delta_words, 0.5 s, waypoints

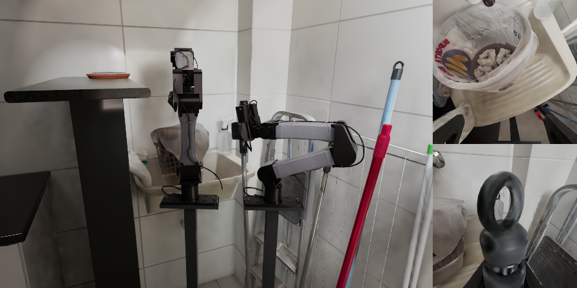R 107 247 1152, -4 14 99, 100 -5 5, 31. L -129 176 1235, 2 89 45, 100 0 -5, 92. Camera 476, 0 26 97, 100 0 0

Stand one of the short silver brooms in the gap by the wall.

R right 1 down 1 away 1 tipleft 1 close 31
